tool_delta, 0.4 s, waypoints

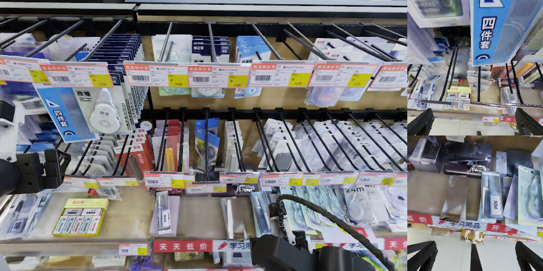R 184 586 231, -6 70 71, 99 -4 12, 93. L -311 329 273, -6 56 82, 100 -1 8, 93. Camera 749, 1 69 73, 100 -1 0

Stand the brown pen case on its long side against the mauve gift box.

R481433588491489517494
